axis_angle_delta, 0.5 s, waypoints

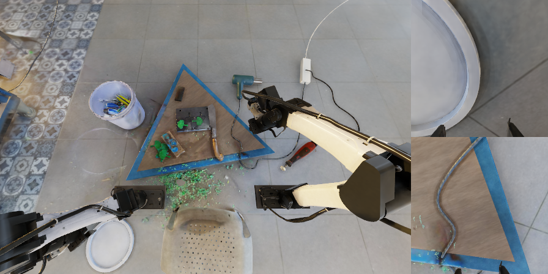R 307 -197 187, 18 6 -98, 35 -94 0, 27. L -119 537 74, 2 -3 -100, 70 71 -1, 46. Camera 60 30 799, 31 0 -95, 0 -100 0

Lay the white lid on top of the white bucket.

right position: 0.0 0.0 0.0; gripper: 2.8
left position: -1.5 1.0 -5.6; rotation: 0.87 0.49 -0.09 0.7; gripper: 3.6
